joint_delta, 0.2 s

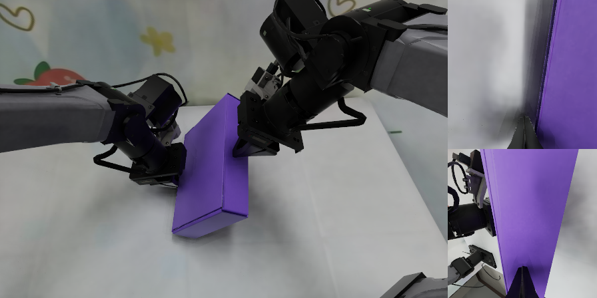R joints 27 90 76 -61 -26 36, 260 -90 166, 0 50 -87, -10 -86 -50, 0. L joints -38 115 74 -38 19 -35, 281 23 14, -7 -35 -93, -9 -93 35, 0. Camera 33 -24 541, 52 -9 -85, -8 -99 6

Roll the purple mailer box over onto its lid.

R516518502516508514500 L507496497494502504500
